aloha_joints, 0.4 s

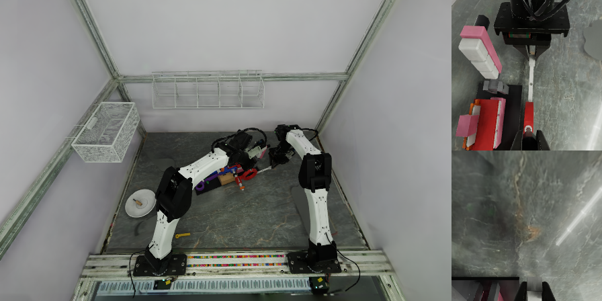R joints 7 142 127 -80 -13 73, 454 -215 50, -10 21 -97, -92 -39 1, 12. L joints -41 120 105 -35 13 19, 396 -87 165, 32 -58 -75, -89 -45 -4, 12. Camera -114 58 871, 64 -2 -77, -2 -100 1
[-0.715, 2.095, 1.832, -0.603, 0.221, 0.338, 0.13, 0.121, 2.471, 2.223, -1.398, -0.223, 1.274, 0.13]

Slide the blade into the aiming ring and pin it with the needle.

[-0.715, 2.095, 1.832, -0.605, 0.217, 0.338, 0.00, 0.129, 2.445, 2.205, -1.387, -0.238, 1.282, 0.00]
